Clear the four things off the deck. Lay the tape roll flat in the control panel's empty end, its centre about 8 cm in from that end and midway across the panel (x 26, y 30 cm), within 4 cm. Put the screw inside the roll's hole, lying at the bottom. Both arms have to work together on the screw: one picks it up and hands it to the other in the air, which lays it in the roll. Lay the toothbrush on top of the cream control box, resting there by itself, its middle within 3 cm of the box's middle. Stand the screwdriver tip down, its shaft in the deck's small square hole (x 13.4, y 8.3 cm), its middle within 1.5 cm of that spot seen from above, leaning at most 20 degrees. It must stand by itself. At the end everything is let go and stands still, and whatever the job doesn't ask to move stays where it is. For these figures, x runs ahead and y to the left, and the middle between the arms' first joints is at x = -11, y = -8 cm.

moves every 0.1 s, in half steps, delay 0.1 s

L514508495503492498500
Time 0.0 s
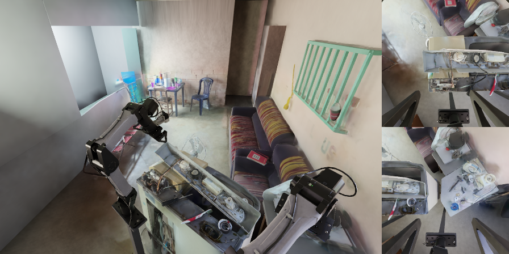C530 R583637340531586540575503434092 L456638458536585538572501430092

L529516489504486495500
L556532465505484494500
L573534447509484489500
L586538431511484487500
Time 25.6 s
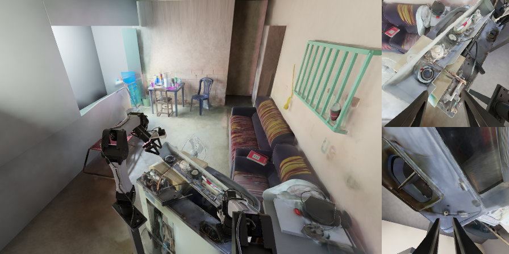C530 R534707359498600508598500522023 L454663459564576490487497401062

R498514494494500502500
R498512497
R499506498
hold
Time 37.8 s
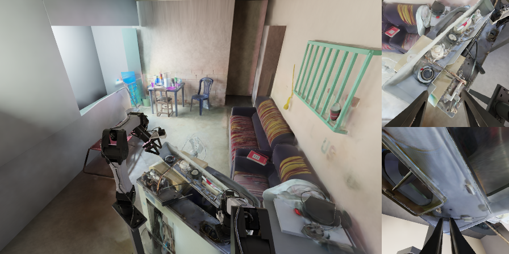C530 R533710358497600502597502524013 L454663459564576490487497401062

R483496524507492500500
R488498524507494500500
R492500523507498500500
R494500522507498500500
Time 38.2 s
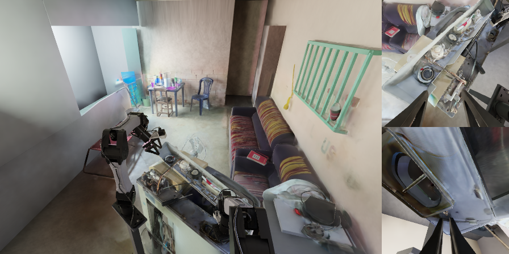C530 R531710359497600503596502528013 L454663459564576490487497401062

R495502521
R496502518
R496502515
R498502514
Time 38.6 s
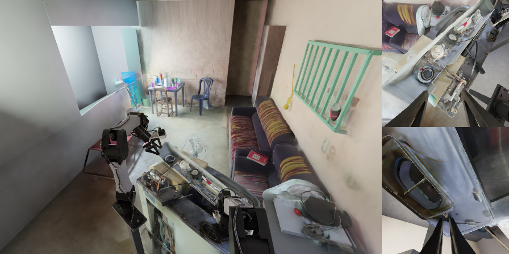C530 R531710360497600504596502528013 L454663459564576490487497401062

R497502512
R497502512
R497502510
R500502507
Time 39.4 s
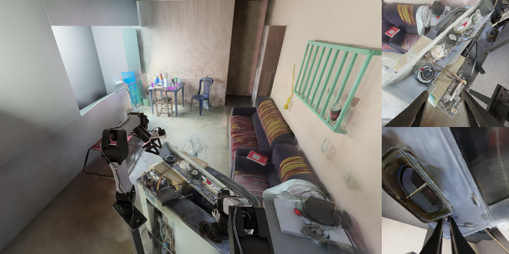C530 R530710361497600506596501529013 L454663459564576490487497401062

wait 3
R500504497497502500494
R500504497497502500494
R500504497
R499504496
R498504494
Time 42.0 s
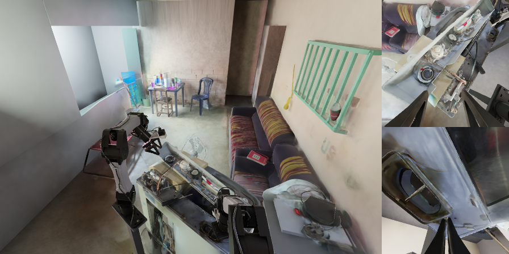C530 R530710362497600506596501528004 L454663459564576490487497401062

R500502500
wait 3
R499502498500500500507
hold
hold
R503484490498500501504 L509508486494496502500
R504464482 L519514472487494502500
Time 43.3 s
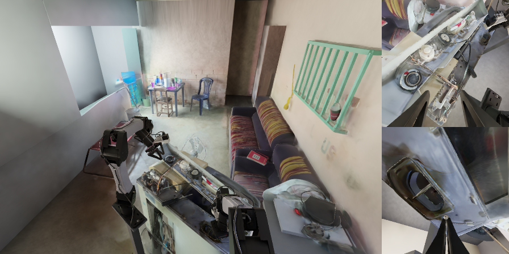C530 R528706364497599512596499529003 L459668450562576479489483402056

R403404646616492493500 L570534395466492505493
R404402643621494494500 L574534395464492501495
R404390641627496495500 L577532398464492499493
R402372642632498499500 L580530396463492497495
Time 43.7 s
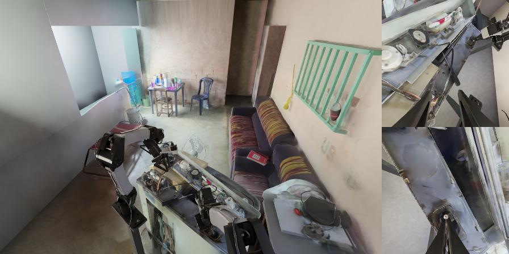C530 R510700378494584554591483537003 L469676431556574464489464407048

R406368629629498501500 L576524403467492495495
R410376619622498501500 L571522410471494494500
R427406594600498499500 L559518428479494491500
R439418576585498498500 L553516440486496491500
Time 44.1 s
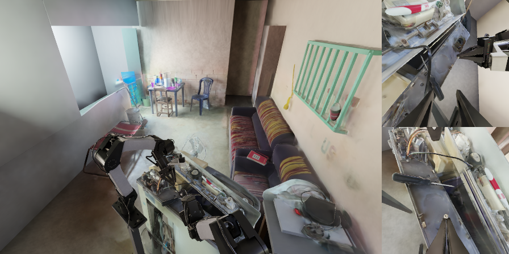C530 R492696392488550586587465533003 L478684414553569451490448415043

R461434555562500500500 L538512458491498491500
R472450540544502500500 L525508467496502491500
R489446530534506503500 L519498482497502490500
R496440525530506503500 L513494488499500488500
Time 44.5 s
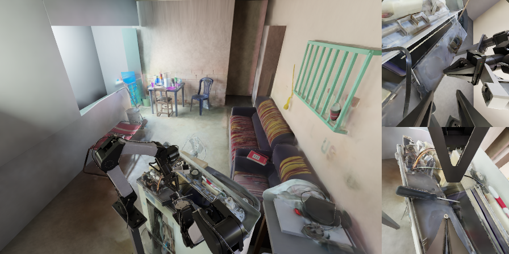C530 R484699397484535593584456531003 L482688406551568447490443418043

R500434524526508506500 L511488492499500488500
R501436522524508505500 L507490490499502491500
R502442520521508505500 L507488490499502491500
R503444518521508505500 L507488490499502491500
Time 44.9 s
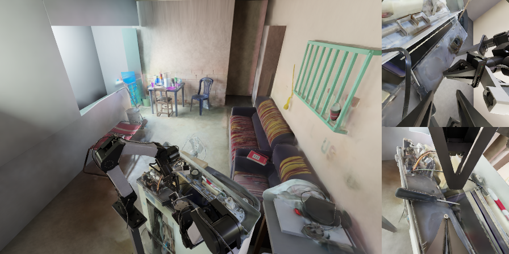C530 R484699398485531594584454529003 L483688406552567447491443418043

R502448516518506504500 L506488491499502491500
R501460512514504505500 L504490495500502493500
R500472507510502503500 L502496496
R500480503505500504500
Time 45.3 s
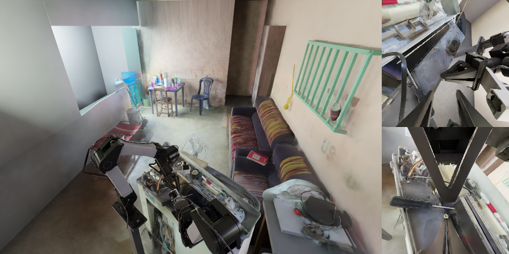C530 R484694400487525596585453524003 L483687405554565447488443419043

R500486500
R499490498
R499492498
R499496498
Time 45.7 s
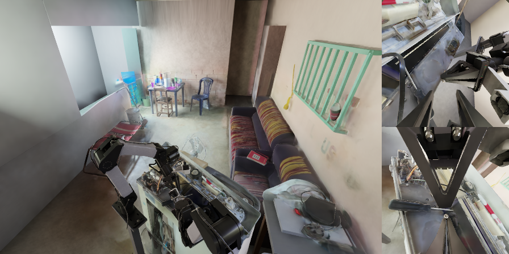C530 R484692400487523596586454523003 L484687405554565446487443419043

hold
R499504498
R499504498
R499504498
R499504498
R499506498
R499506498
R499506498
R499506498
R502506499
R502504499
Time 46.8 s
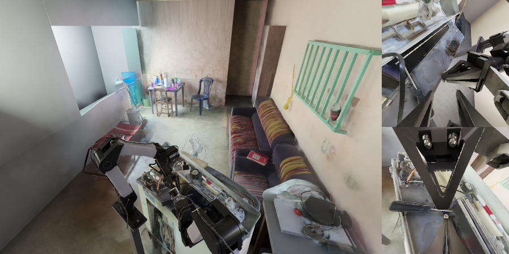C530 R484692401487523597586454522003 L484687405554565446487443419043

hold
hold
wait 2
L517508500502498499500
L533518498505498496500
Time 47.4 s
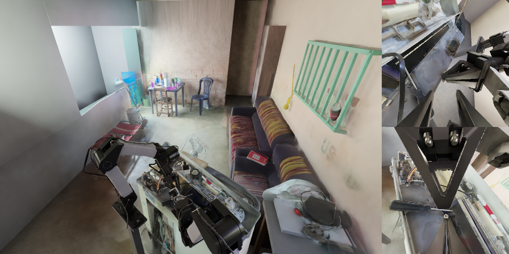C530 R484692400487523596586454523003 L484687405554565446487443419043

L530524491504500499500
L521528488501500502500
L510524497
L506520505
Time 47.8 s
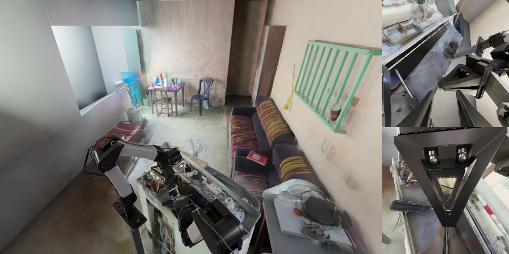C530 R484692400487523596586454523003 L487688402554564445484444419043

L506516508
L504514509
L503516508
L503516508502500506500
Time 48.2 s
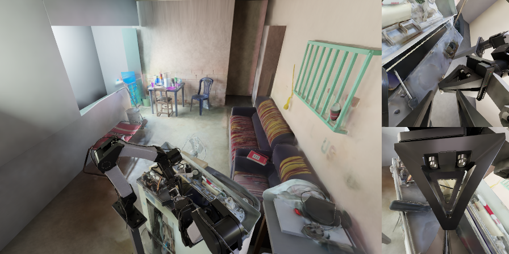C530 R484692400487523596586454523003 L487689402555563446485444419043

L502516506502500506500
L502512506
L501504504
L502500503
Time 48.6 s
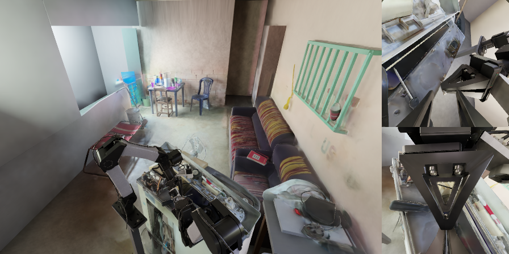C530 R484692400487523596586454523003 L487691402553565446487443419043

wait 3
L501496502
L501496502
L503496500
L503496500
L503496500
L501496502
hold
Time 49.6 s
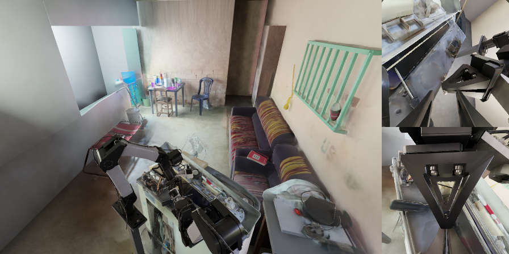C530 R484692400487523596586454523003 L487691402553565446487444418043

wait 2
L500502497
L499506496
L499506496
L500504497
L499506498500498500460
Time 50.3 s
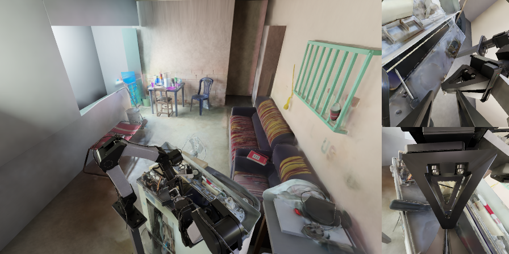C530 R484692400487523596586454523003 L488691402553565446486444418043

L499506498500498500460
L498506497500498500480
L496506498501498502495
L497506500501498502495
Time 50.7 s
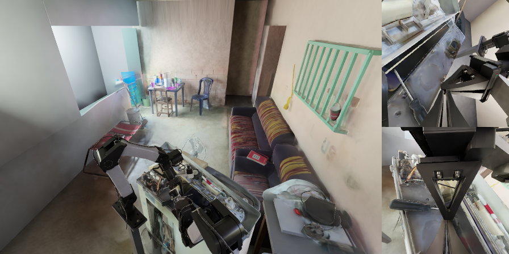C530 R484693400487524596586454523003 L488691402553565446486444419006

R497496502 L496504501501498502495
R498496504 L496504501
R500494503 L496502501
R498494504 L496502501
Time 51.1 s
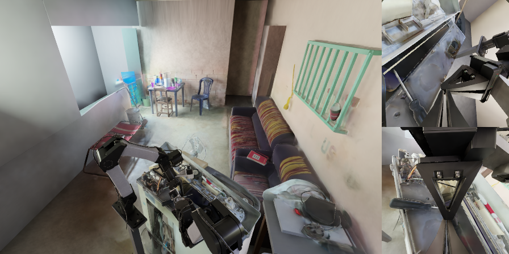C530 R484693400487524596585454524003 L488691402554565446486444419006

R498494504 L496500501
R498494504
R500494503
R500494503
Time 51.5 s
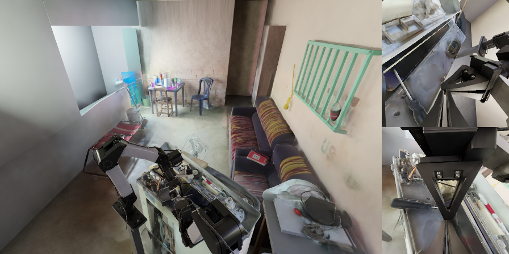C530 R484693400486524596585454524003 L488691402554565446487444418006

R500494503
R500494503
R500494503
R500494503
R498496501
R498496501
R500496503
R500496503
R500496503
R498496501
R500496503
R500496503
R500496503
R498496501
R500496503
R500496503
R500496503
R498496501
R500498500503500500520 L500500500500502500504
R502500499502500499520
R502502499502500499512 L494500495498504501500
R504512495 L492498489493506500500
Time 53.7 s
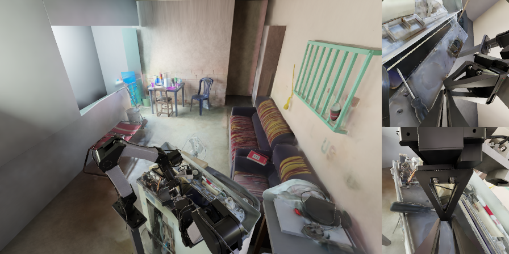C530 R484691400486522597586455523021 L487692403553567448487446417006

R510534466486498495500 L470488497495510504500
R514552438475494493500 L449476505497514510500
R546562396446488497500 L433468543514524517500
R572574364418480500500 L430460577533536518500
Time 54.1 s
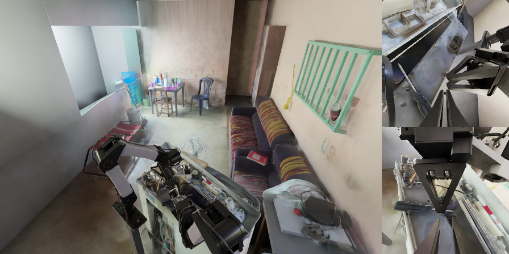C530 R484690398484523596586456524022 L483691404549570448486447416006

R595554351398474509500 L440462615551548520500
R616548343386474516500 L439472630560556526500
R617546347384472520500 L443478637565558529500
R615524351385472526500 L446478640567556528500
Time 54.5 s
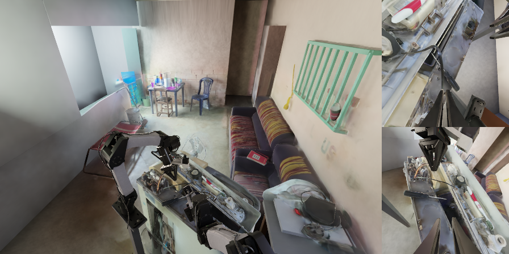C530 R499679387476539589588470537022 L477684426535586464473473408006

R611498371401478527500 L449476645567554528500
R602480385417482528500 L453474650570554529500
R568496399433484523500 L458472651569552527500
R531526413442484519500 L465470651568548525500
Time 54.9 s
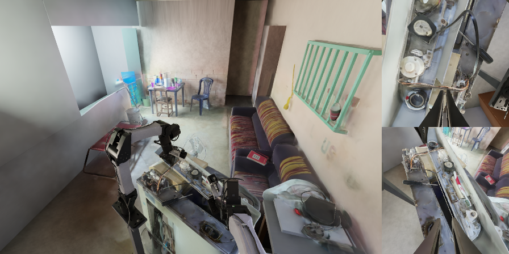C530 R522666383474557578591488540022 L470679450519598493451503413006

R491556425452482515500 L475478644561540520500
R484560443459486512500 L489484639558534512500
R483560453465490510500 L498512607541522505500
R484556457470492509500 L508532583527512500500
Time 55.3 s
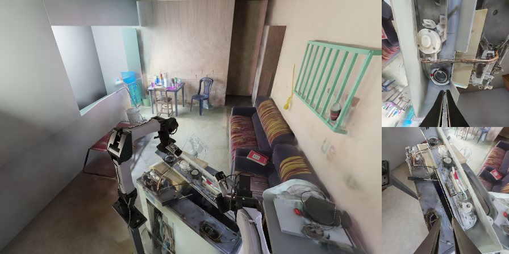C530 R526663379469562572590494543022 L463675468509598518434519427006

R485554459470492509500 L508552549512504499500
R486552461471492508500 L504562526500500500500
R486552461471492508500 L507544520
R486552461471494508500 L510528520
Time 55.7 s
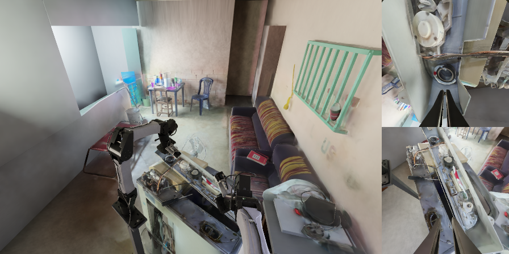C530 R526664379469563571590495544022 L462680473508597522431521431006

R488550462471494508500 L511516519504498495500
R488540467477496506500 L510516517
R492532471481498504500 L509516516
R494522477487498502500 L509516516
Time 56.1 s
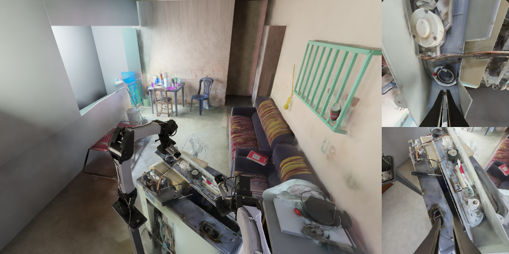C530 R525667376465567566589500546022 L462681473508597523431522431006

R496518484491500501500 L508514514
R499512491 L504512509
R499510496 L504506505
R500506497
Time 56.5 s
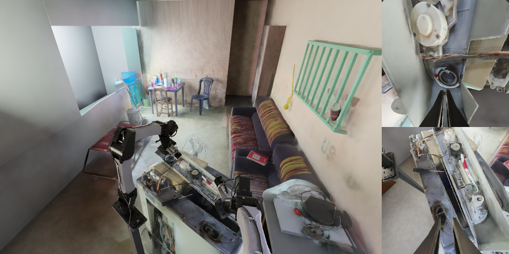C530 R524669374465570562588503547022 L463683475509597524432523431006

hold
hold
hold
hold
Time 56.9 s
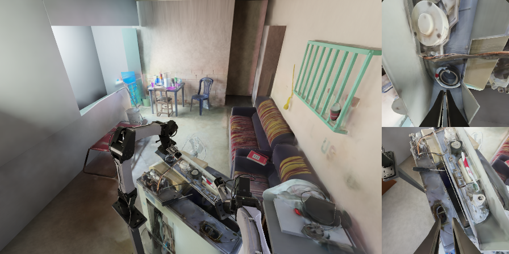C530 R524670374464570562588504547022 L463683476509597524432524431006

hold
L506514505500500497500
L511526512
L511536512
L509538509
L506530505
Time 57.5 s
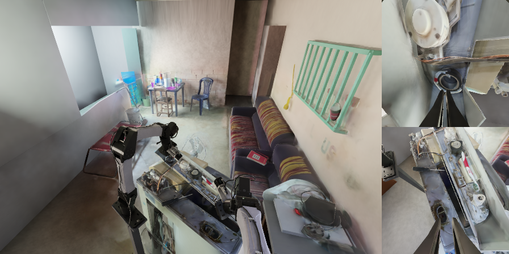C530 R524670374464570562588504547022 L463687476508597524432523431006

L506522505
L506520505500500497500
L502520503
L503516500
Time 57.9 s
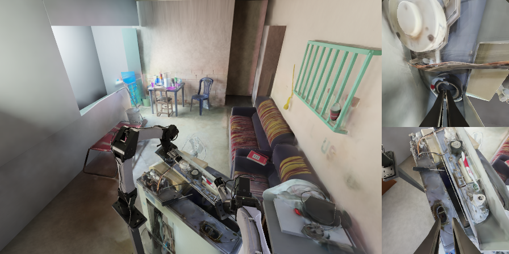C530 R524670374464570562588504547022 L464691477508597524432523431006

L502508499
L506502501
L506500501
hold
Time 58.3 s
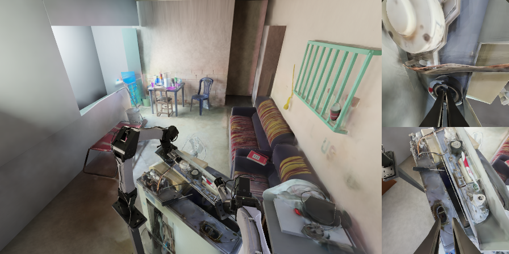C530 R524670374464570562588504547022 L463693477508597524432523431006

hold
hold
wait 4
L500500497497500500514
L500500497498500501506
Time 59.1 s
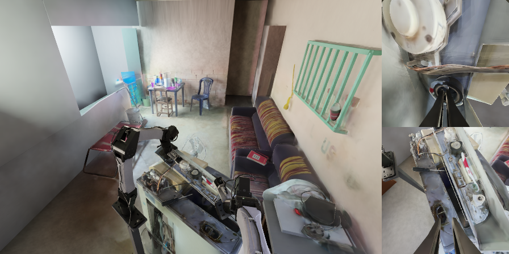C530 R524669374465570562588503547022 L464693477509597524432524431008

hold
hold
hold
hold
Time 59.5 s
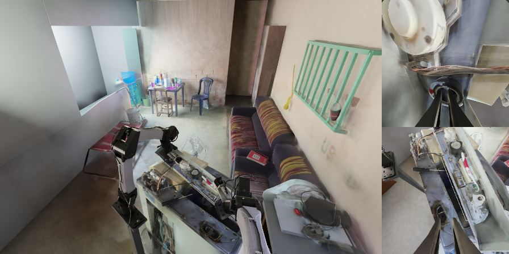C530 R524669374465570562588503547022 L464693477509597523432523431013

hold
hold
hold
L500496503
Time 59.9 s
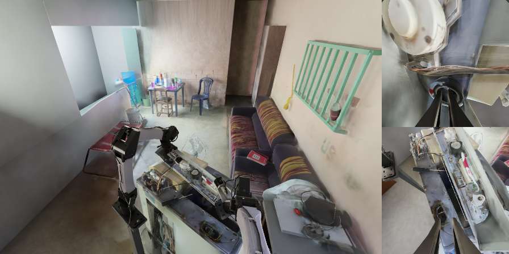C530 R524669374465570562588503547022 L464693477509597523432523431013

L500496503
L500496503
L500496503
hold
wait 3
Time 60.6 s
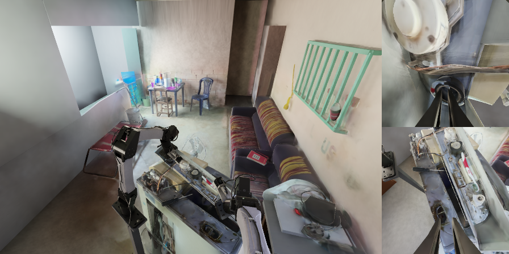C530 R524669374465570562588503547022 L464693477509597524432524431013

hold
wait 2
L494478485496498501500
L489456468490496503500
L495438462485484493500
